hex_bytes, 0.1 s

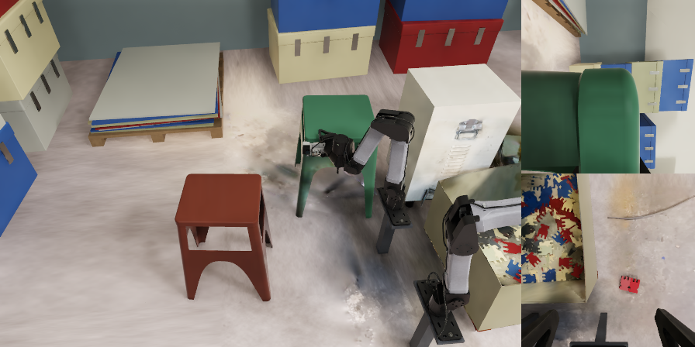R 784 875 585, 46 89 4, 5 2 -100, 92. L 210 1017 1325, -30 1 95, -1 -100 1, 25. Camera 1469, -3 68 73, 100 4 0

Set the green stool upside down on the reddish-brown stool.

8008008008008008000007FF8DC7FB774807778FFF
